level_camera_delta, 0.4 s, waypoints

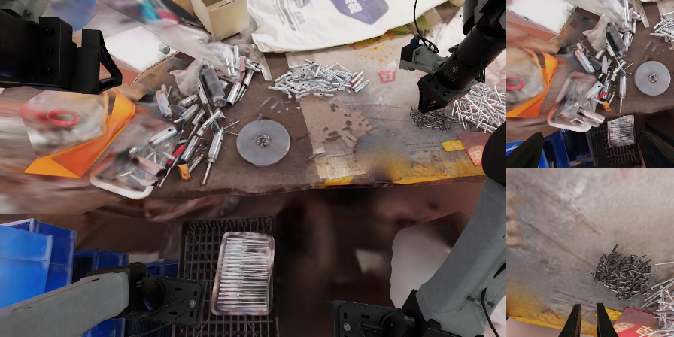R 357 474 356, 2 100 3, 86 -3 51, 16. L -244 244 255, 6 88 47, 99 1 -13, 92. Camera 545, -5 91 41, 100 6 0

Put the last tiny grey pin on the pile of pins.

R340513447495545503501 L500500500500500500500
